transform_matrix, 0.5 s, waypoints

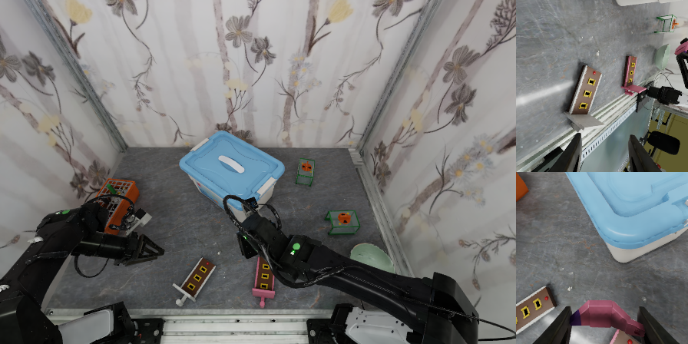R 239 -39 167, 62 38 -68, 44 -89 -10, 60. L 174 223 156, 6 -76 -65, -2 -65 76, 44. Camera -57 -60 803, 63 -1 -77, 0 -100 1
right matrix: 0.646 0.438 0.625 0.239 0.237 -0.893 0.382 -0.039 0.726 -0.098 -0.681 0.167; gripper: 0.060
left matrix: 0.998 -0.023 0.060 0.174 0.031 -0.652 -0.758 0.223 0.056 0.758 -0.650 0.156; gripper: 0.044

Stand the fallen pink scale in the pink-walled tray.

right matrix: 0.620 0.343 0.706 0.234 -0.176 -0.816 0.551 0.038 0.765 -0.465 -0.446 0.162; gripper: 0.057
left matrix: 0.950 0.313 -0.005 0.199 0.157 -0.491 -0.857 0.188 -0.270 0.813 -0.516 0.154
